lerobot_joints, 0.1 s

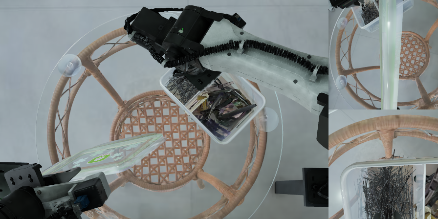R joints 60 125 105 -72 14 108, 243 -66 81, 20 -17 -97, -74 -68 -3, 12. L joints -111 71 73 -73 -37 -29, 7 135 250, 47 -46 -76, -88 -34 -33, 11. Camera -8 -6 854, 20 1 -98, 2 -100 -1
{"right_j1.pos": 59.8, "right_j2.pos": 125.0, "right_j3.pos": 104.6, "right_j4.pos": -72.2, "right_j5.pos": 14.5, "right_j6.pos": 107.9, "right_grip.pos": 13, "left_j1.pos": -110.9, "left_j2.pos": 71.1, "left_j3.pos": 73.1, "left_j4.pos": -73.0, "left_j5.pos": -36.9, "left_j6.pos": -29.2, "left_grip.pos": 11}

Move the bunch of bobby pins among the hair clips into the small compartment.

{"right_j1.pos": 60.2, "right_j2.pos": 127.8, "right_j3.pos": 103.5, "right_j4.pos": -70.1, "right_j5.pos": 15.2, "right_j6.pos": 107.3, "right_grip.pos": 0, "left_j1.pos": -110.9, "left_j2.pos": 71.1, "left_j3.pos": 73.1, "left_j4.pos": -73.0, "left_j5.pos": -36.9, "left_j6.pos": -29.2, "left_grip.pos": 0}
